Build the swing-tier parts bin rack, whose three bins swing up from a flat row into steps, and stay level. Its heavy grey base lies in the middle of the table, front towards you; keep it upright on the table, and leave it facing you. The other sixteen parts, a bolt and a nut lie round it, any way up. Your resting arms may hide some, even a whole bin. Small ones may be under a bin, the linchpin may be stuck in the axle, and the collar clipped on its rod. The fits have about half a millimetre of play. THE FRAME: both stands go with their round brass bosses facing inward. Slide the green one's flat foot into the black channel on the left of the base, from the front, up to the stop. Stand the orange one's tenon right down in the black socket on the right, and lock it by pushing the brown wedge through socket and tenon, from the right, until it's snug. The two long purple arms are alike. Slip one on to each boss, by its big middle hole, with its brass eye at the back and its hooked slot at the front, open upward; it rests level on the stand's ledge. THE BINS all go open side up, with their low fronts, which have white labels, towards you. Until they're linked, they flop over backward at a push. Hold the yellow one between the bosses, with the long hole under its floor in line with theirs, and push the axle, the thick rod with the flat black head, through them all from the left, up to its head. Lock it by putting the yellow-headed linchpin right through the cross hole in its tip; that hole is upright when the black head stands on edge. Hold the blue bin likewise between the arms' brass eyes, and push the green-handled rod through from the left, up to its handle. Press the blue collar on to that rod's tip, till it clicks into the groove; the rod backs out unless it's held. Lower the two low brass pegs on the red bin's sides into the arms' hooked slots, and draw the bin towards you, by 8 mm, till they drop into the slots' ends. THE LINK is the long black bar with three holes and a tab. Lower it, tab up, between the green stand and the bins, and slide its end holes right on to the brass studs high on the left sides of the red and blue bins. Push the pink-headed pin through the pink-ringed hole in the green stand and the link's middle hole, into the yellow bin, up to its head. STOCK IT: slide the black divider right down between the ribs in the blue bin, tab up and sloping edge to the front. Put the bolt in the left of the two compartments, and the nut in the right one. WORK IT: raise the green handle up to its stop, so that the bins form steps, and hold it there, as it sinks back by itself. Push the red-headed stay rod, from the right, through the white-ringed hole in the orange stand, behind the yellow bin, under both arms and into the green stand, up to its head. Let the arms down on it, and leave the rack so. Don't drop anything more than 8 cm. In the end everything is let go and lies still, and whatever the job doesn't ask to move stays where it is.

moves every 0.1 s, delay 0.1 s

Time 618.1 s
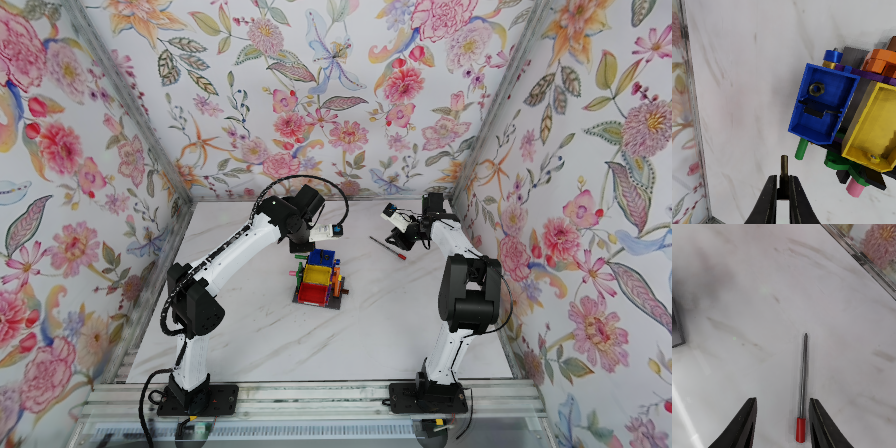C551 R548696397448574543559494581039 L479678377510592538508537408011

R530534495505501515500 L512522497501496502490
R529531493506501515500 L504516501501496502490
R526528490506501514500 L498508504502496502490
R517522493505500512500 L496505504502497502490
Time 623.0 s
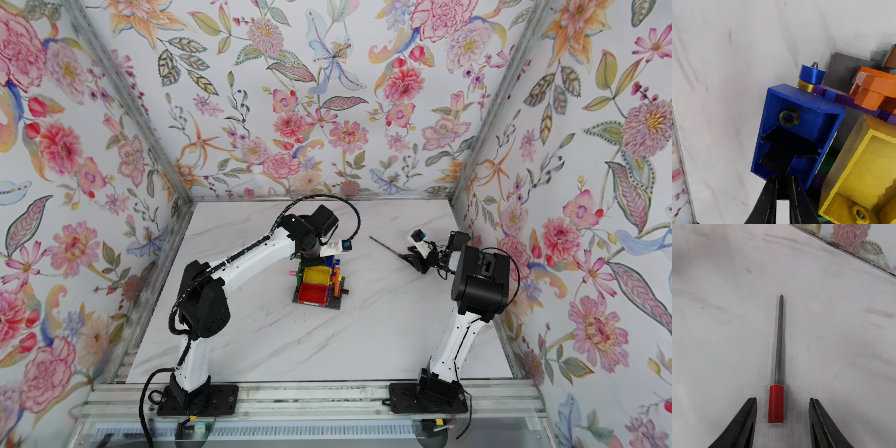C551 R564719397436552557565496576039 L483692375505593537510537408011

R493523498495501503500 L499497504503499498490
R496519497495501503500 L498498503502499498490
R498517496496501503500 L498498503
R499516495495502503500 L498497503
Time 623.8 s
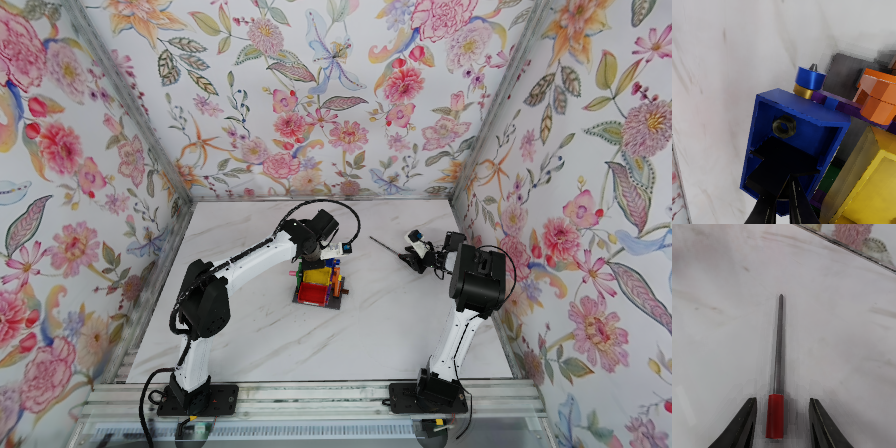C551 R563721398436552557565496576039 L484697375505592538510537408011

R498516494495501503500 L499493503
R498516494495501503500 L499492502
R498516494495501503500 L498492502
R498516494495501503500 L498492502
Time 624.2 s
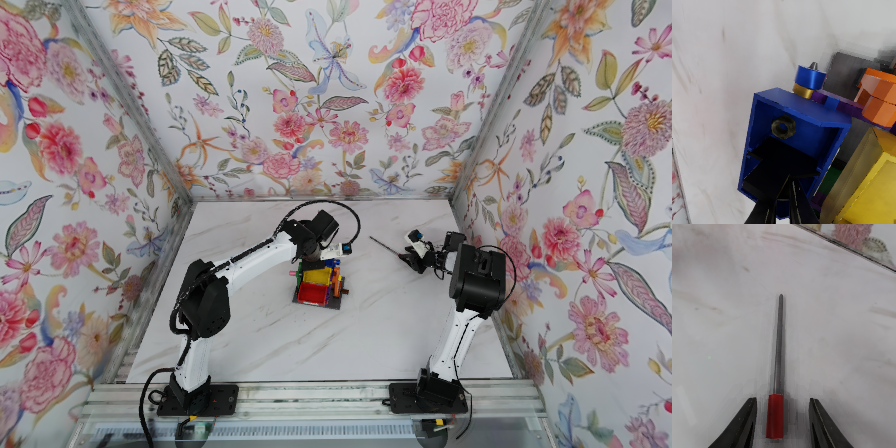C551 R563721398436552557565497576039 L484697375505592538510537408011

R498514494496501502500 L498492502
R498510495497500502500 L498492502
R498505496 L498492502
R499502498 L499492502
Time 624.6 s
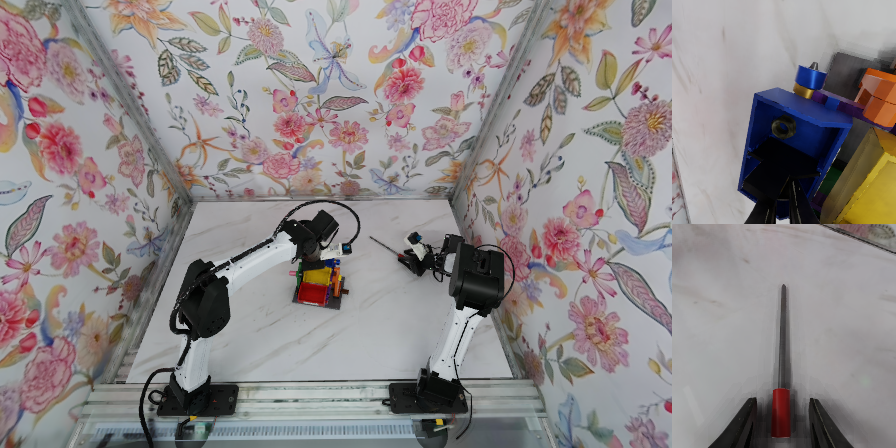C551 R562724397436553556566500575039 L484697375505592538511537408011

R499502498 L499492501
R499502498 L499493501
R499502498 L499494500
R499501498 L499495500
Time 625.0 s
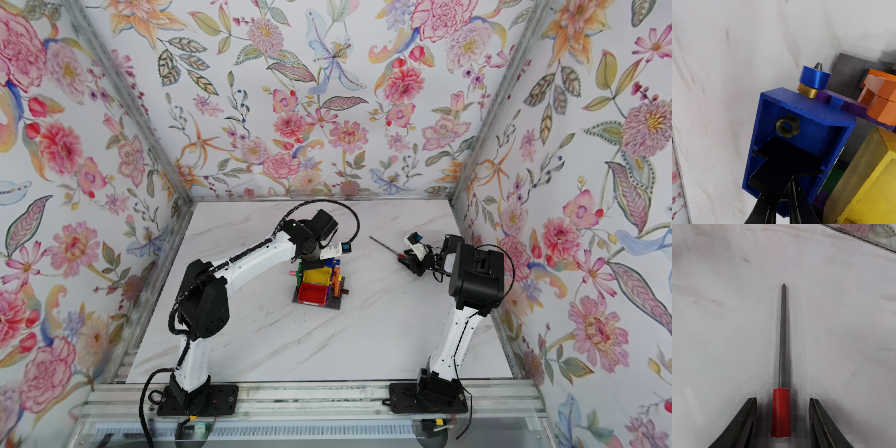C551 R562725397436553556566501575039 L484696376506592539511538408011

R499501498 L499496500
R499501498 L499496500
R499501498 L499496500
R499501498 L499496500
R499501498 L499495500
R499501498 L499496500
R499501499 L499496499
L500496499
L499496499
L500497500
L500497499
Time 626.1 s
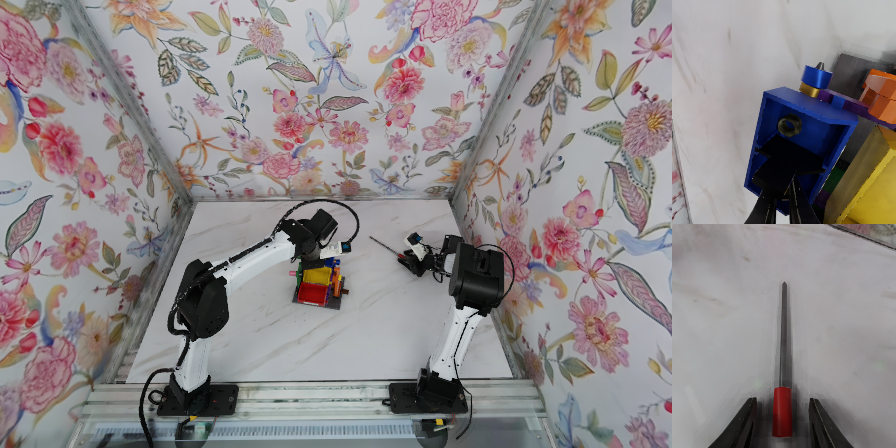C551 R562725397436553555566501575039 L483696376506592539511538408011

L500497499
R500499499500500500461 L499497499
R500500499500500500461 L500497499
R500500499500500500483 L500497499
R500500500500500500489 L500497500
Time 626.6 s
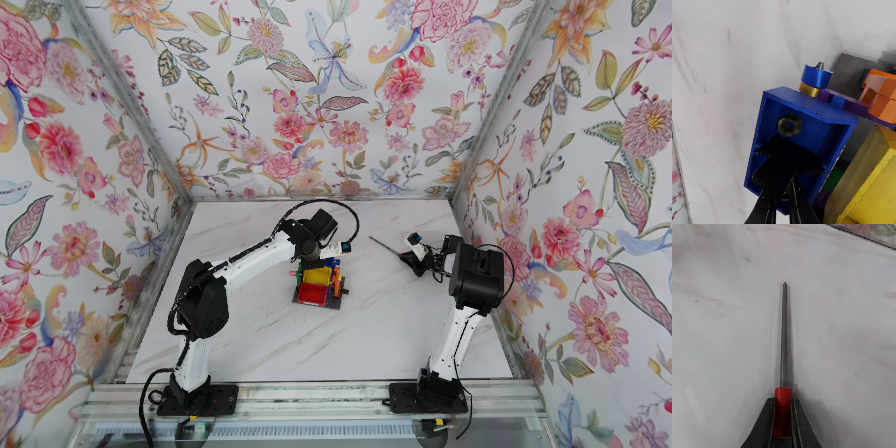C551 R562725397435553555566501575012 L483696376506592539511538408011

R500500500500500500489 L500497500
R500500500500500500489 L500497500
L500497500
L500497500
L500497500
L500497500
L500497500
L500497500
L500498500
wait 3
L500500500
L501500501
L501500501500500500514
L501500501500500500509
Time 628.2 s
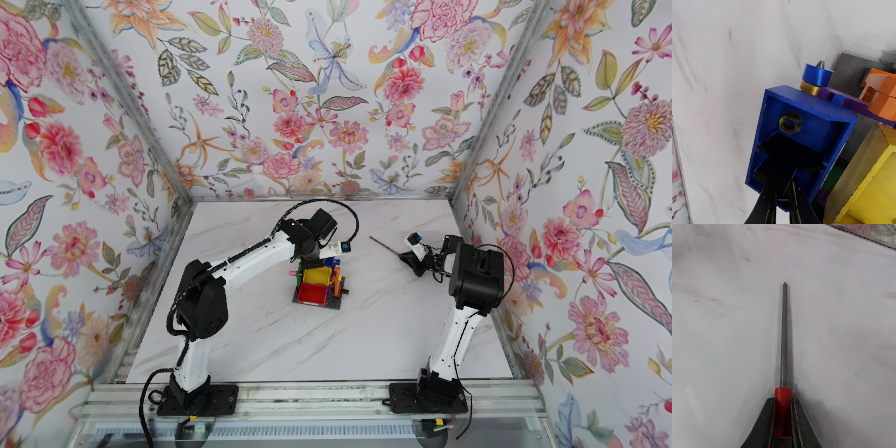C551 R562725397435553555566501575012 L483695376506592539511538408011

L501500501500500500507
hold
hold
hold
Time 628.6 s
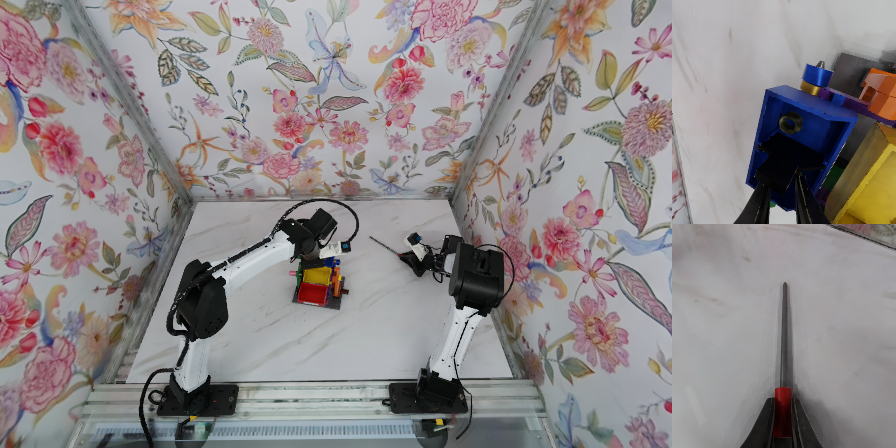C551 R562725397435553555566501575013 L483695376506592539512539408019

L500502501
L500503500
L500503500
R500485495499498499490 L500499500
R499471490497496499490 L501495500
R499468489497496499490 L501494500
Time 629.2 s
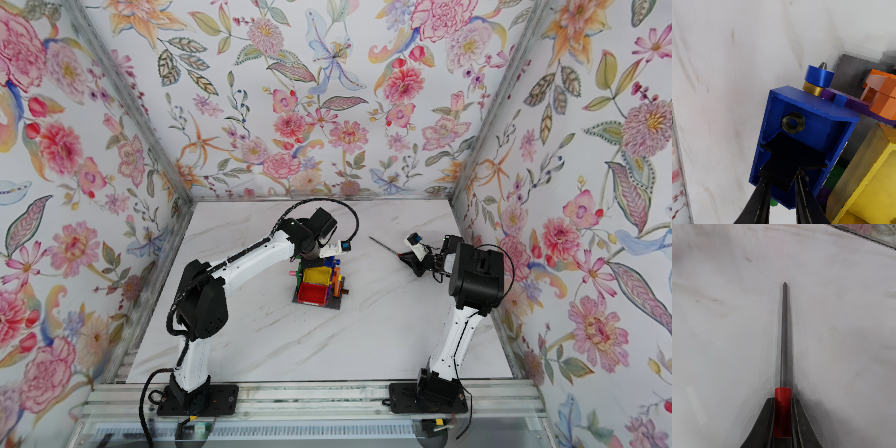C551 R562725396435553554565503576013 L483694376507592540512539409019

R496468481496491498490 L500489500
R492472472495486497490 L499487499
R488474462493482499490 L498479498
R486473455492480500490 L496476498497501501500
